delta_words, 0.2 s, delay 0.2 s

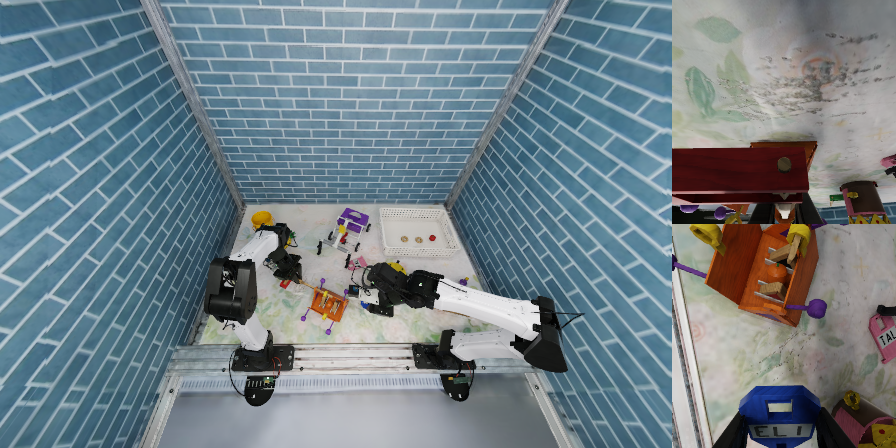R 123 723 280, -37 90 21, 15 -16 98, 48. L -136 777 384, 37 91 -18, 45 -1 89, 15. Camera 864, 1 76 65, 100 -1 0

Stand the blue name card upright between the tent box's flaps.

R left 67 up 59 away 2 tipaway 3 cw 3 tipleft 23 close 12 L close 15
